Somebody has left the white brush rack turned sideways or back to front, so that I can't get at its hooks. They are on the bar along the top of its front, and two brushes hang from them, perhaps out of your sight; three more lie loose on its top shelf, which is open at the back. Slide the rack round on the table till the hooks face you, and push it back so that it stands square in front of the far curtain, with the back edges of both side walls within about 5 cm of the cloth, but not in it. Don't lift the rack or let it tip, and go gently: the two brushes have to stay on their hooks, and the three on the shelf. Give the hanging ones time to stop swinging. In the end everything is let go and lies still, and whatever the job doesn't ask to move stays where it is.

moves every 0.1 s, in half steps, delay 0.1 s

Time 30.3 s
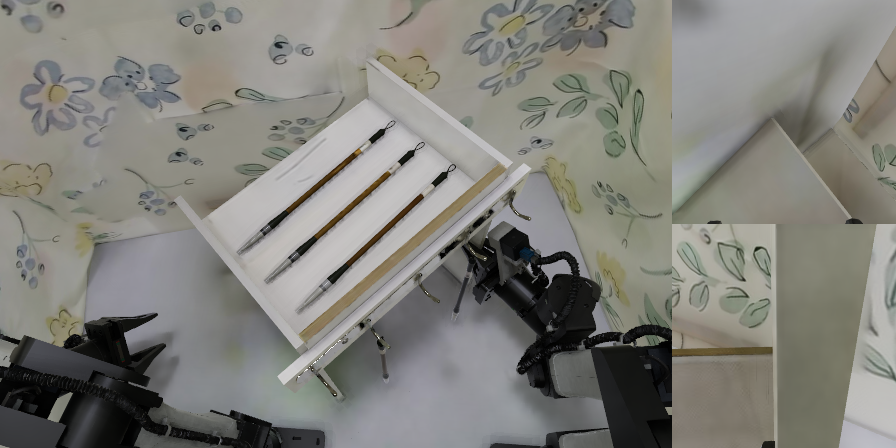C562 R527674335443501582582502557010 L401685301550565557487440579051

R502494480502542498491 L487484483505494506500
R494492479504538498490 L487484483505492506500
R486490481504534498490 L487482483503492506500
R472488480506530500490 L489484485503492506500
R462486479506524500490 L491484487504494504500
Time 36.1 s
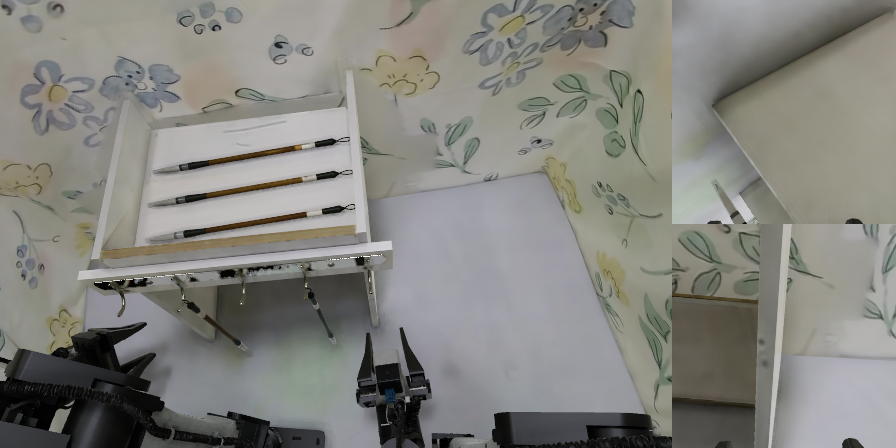C562 R497674297489500599599497511045 L398683297545565561487438577051

R513490463500480504500
R508494471500484502500
R502494478500486502500
R496492480500488504500
R491492481500488504500
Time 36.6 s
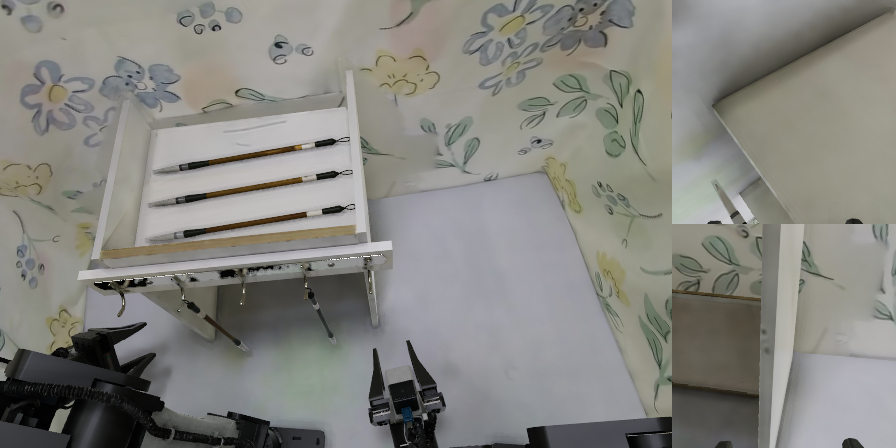C562 R498674292480500598598496520046 L398683297545565561487438577051

R490492481500488504500
R491492481500488504500
R493492483500490504500
R493492487500490504500
R497492492500494504500
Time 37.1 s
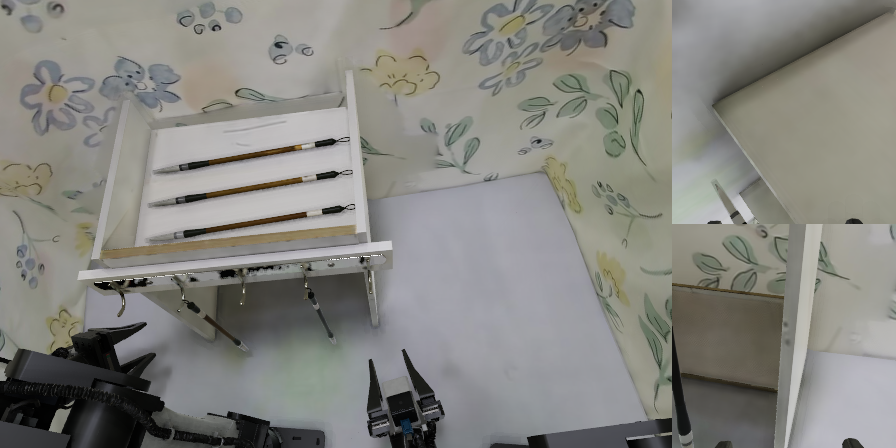C562 R496674289475500597597496525046 L398683297545565561487438577051

R496492496500494504500
R498492496500494504500
R498492496500496504500
R498492496500496504500
R498490496500496504500
R498492498500496504500
R498492498
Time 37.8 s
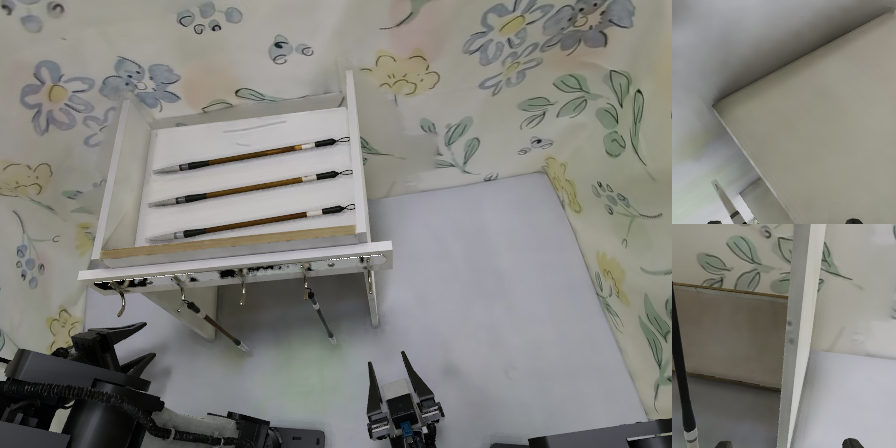C562 R496674288475500597597496525046 L398683297545565561487438577051

R496496498
R496496500
R496498500
hold
hold
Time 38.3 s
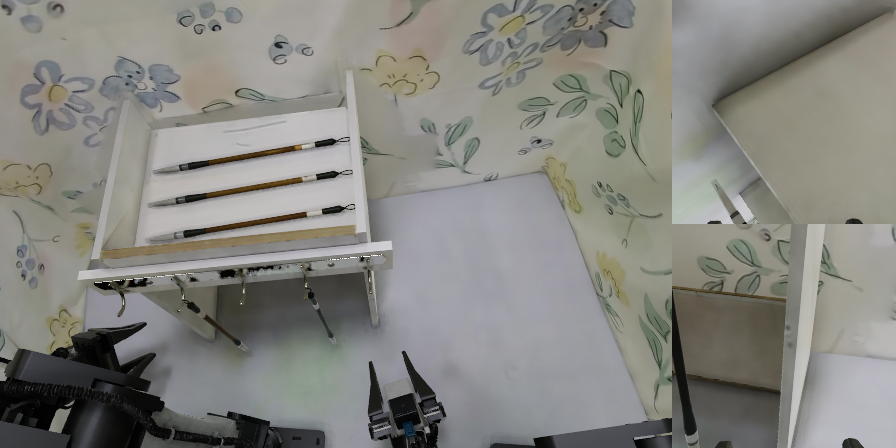C562 R496673288474500597597497526046 L398683297545565561487438577051

hold
hold
hold
hold
hold
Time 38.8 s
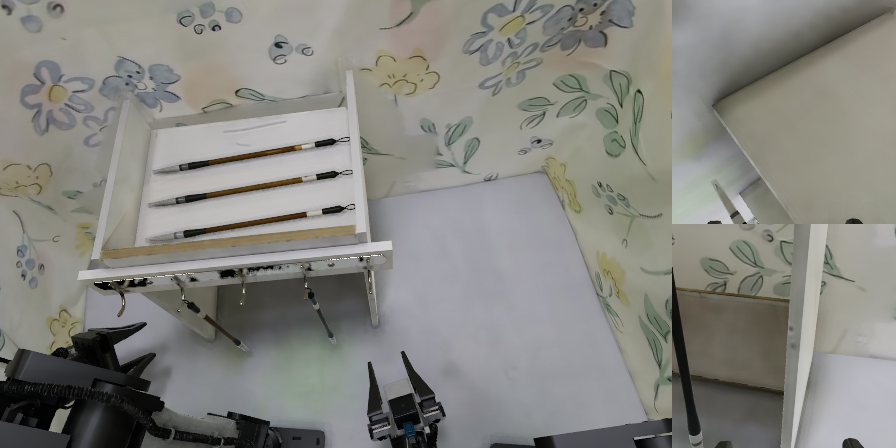C562 R496673288473500596596498527046 L398683297545565561487438577051

hold
hold
hold
hold
hold
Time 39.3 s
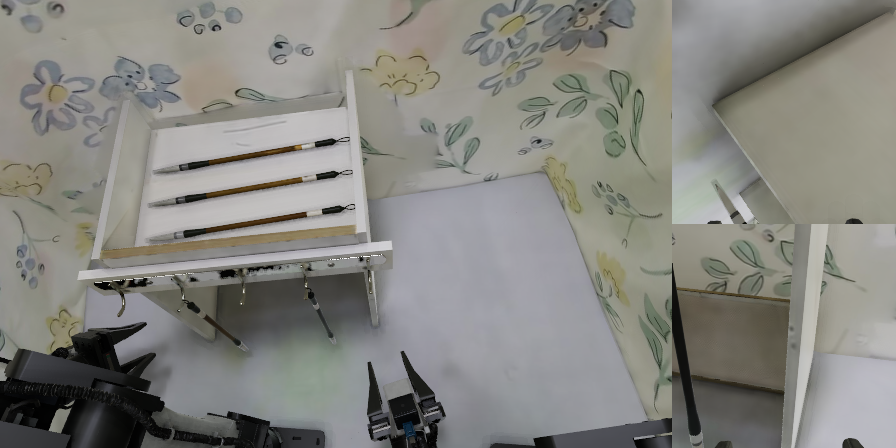C562 R496673288473500596596498527046 L398683297545565561487438577051

hold
hold
hold
hold
hold
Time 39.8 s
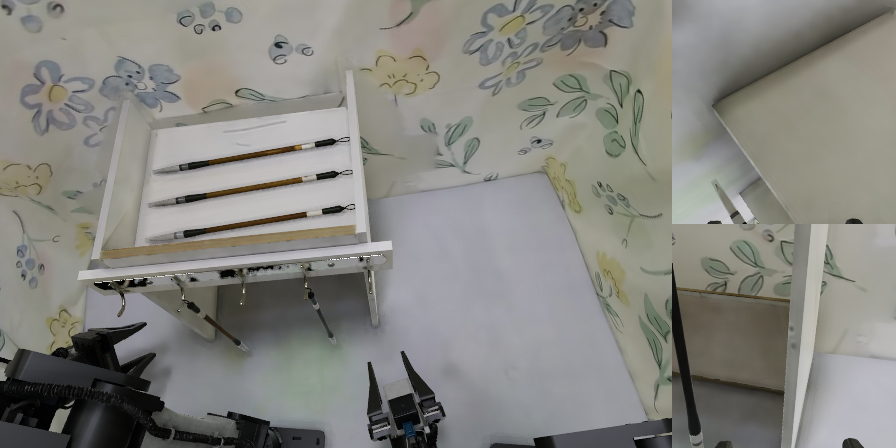C562 R496673288473500596596498527046 L398683297545565561487438577051

done
